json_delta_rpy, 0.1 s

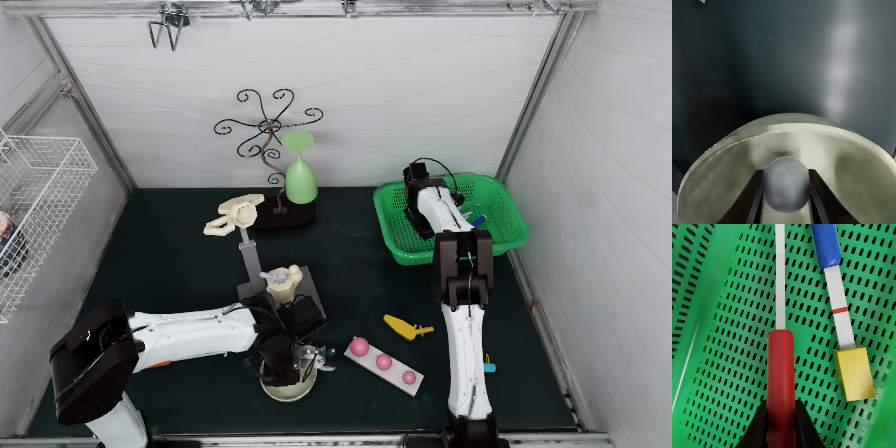R 550 -323 45, 30 -31 -90, -88 -44 -14, 18. L 157 34 41, 0 -10 -99, -100 -1 0, 35. Camera -140 -65 878, 65 0 -76, -1 -100 0

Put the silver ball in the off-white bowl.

{"right": {"position": {"x": 0.0, "y": 0.1, "z": 0.4}, "rotation": {"roll": 0.1, "pitch": 0.2, "yaw": 0.2}, "grip": 0.00}, "left": {"grip": 0.00}}
